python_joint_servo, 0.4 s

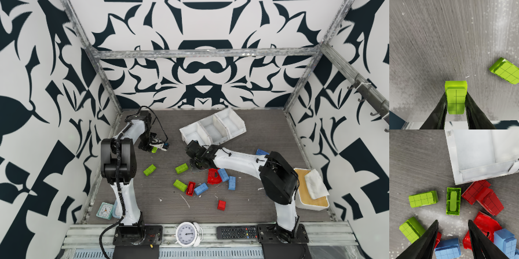R joints 54 116 85 -40 11 36, 296 45 70, 34 16 -93, 28 -96 -6, 51. L joints -1 118 90 -57 0 104, 409 301 57, 7 0 -100, -97 25 -7, 31. Camera -97 63 884, 61 0 -79, -1 -100 -1
right.servo_j([0.934, 2.021, 1.487, -0.694, 0.194, 0.627])
right.gripper.move(0.051)
left.servo_j([-0.019, 2.060, 1.574, -1.003, 0.007, 1.819])
left.gripper.move(0.031)

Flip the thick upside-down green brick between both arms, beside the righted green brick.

right.servo_j([0.940, 2.028, 1.514, -0.707, 0.210, 0.641])
right.gripper.move(0.050)
left.servo_j([-0.013, 2.071, 1.574, -1.060, 0.013, 1.841])
left.gripper.move(0.019)
